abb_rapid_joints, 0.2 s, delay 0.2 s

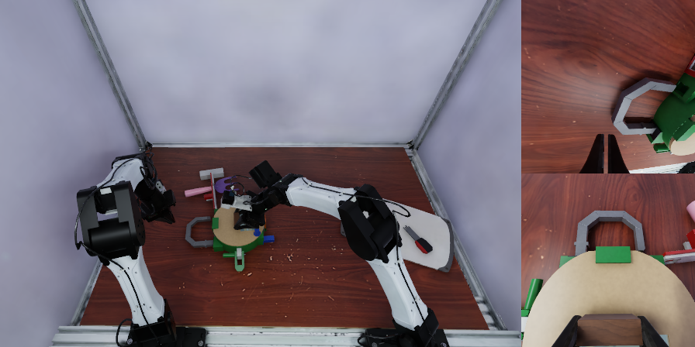R joints 43 131 101 -29 -33 -42, 336 141 75, -6 70 -71, 100 8 -1, 46. L joints 15 111 84 -69 15 -5, 335 352 77, -4 -26 -97, 36 -90 22, 5. Camera -155 47 862, 66 2 -75, 1 -100 -2
T_ROB_R: MoveAbsJ [42.5,131.1,101.4,-29.1,-33.4,-42.1], vmax, fine, tool0;
T_ROB_R: g_MoveTo 45.7;
T_ROB_L: MoveAbsJ [15.2,111.3,83.6,-68.7,14.9,-5.5], vmax, fine, tool0;
T_ROB_L: g_MoveTo 5.5;

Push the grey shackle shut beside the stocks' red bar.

T_ROB_R: MoveAbsJ [42.4,130.7,100.9,-30.3,-34.5,-44.1], vmax, fine, tool0;
T_ROB_R: g_MoveTo 0.0;
T_ROB_L: g_MoveTo 4.2;
